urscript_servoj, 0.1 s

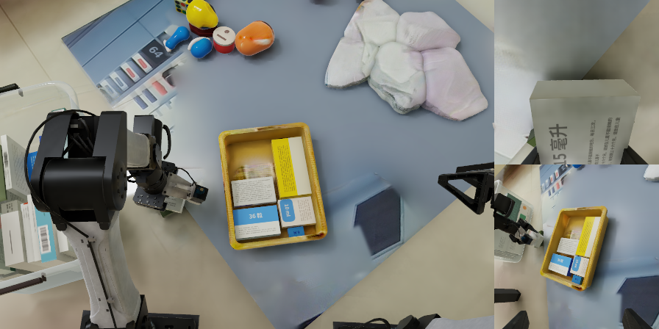R joints -43 97 70 -79 -53 -66, 274 -296 337, 42 70 -58, 41 -71 -57, 70. L joints 3 128 54 -18 1 105, 302 243 47, -2 -2 -100, -98 20 2, 56. Camera 50 40 971, 34 1 -94, 4 -100 1
servoj([-0.7493, 1.6910, 1.2202, -1.3875, -0.9240, -1.1601]) # right
rq_move(65) # right
servoj([0.0606, 2.2386, 0.9490, -0.3062, 0.0214, 1.8357]) # left
rq_move(104) # left

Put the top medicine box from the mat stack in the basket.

rq_move(68) # right
servoj([0.0212, 2.0231, 0.9918, -0.5671, 0.0206, 1.7437]) # left
rq_move(110) # left
